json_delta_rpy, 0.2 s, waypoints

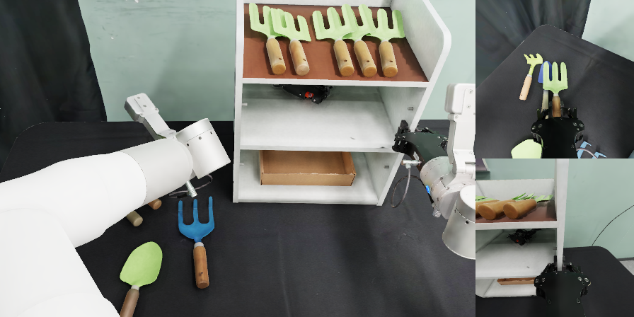R 553 -149 216, 98 -5 -21, -5 -100 0, 11. L 561 354 47, 35 53 -77, 68 -71 -18, 21. Camera 0 197 719, 69 -5 -72, -4 -100 3

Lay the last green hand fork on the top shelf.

{"right": {"rotation": {"roll": 0.1, "pitch": 0.0, "yaw": 0.0}, "grip": 0.00}, "left": {"position": {"x": 9.4, "y": 5.1, "z": 33.6}, "rotation": {"roll": -0.2, "pitch": -0.9, "yaw": 0.1}, "grip": 0.00}}
